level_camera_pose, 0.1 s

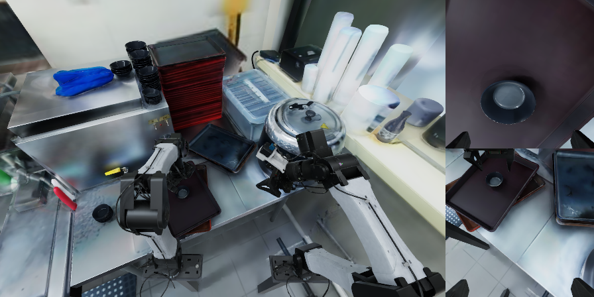R 147 536 339, -61 72 32, 47 1 88, 86. L -163 728 419, 2 100 1, 52 -2 85, 88. Camera 829, 1 76 65, 100 -2 0
R537634335439572532547501588086 L459682355502600501552498585088

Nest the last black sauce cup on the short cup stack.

R537634335439572532547501588087 L458683353500600499551501586088
